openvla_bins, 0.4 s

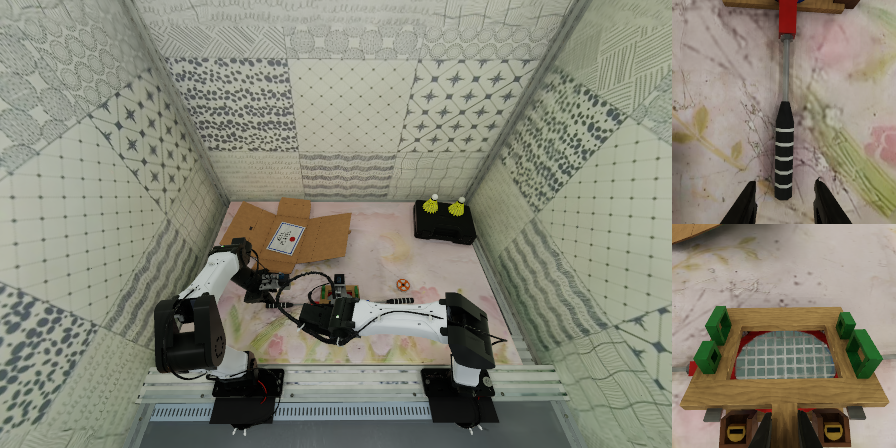R 12 261 763, 3 4 100, 100 -1 -3, 16. L -209 240 803, 43 61 66, 0 73 -68, 35. Camera 859, 0 -63 -77

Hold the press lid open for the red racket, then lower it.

128 146 135 171 128 127 0 128 128 128 128 129 128 100
